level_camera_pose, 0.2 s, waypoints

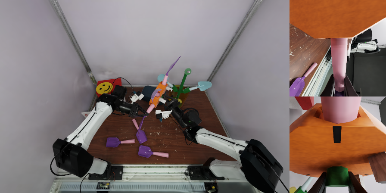R 116 488 397, -56 -21 81, 4 -97 -23, 32. L 0 505 292, 93 32 -17, 24 -90 -35, 17. Camera 800, -1 77 64, 100 1 0
R529622349444479581504403477032 L500626323593532483524410465017

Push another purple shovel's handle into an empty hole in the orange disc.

R526623347439480577503403478000 L502626327593533485525411463000
